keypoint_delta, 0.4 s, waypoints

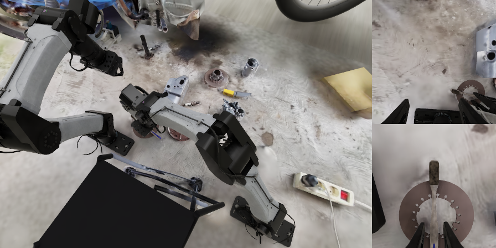R -151 676 309, -26 95 19, 62 1 78, 26. L -251 517 448, 13 95 28, 92 -1 -39, 66. Camera 700, 1 91 42, 100 -1 0

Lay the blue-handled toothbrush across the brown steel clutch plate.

R510459504489501474511503510 L501500500503501497495501501
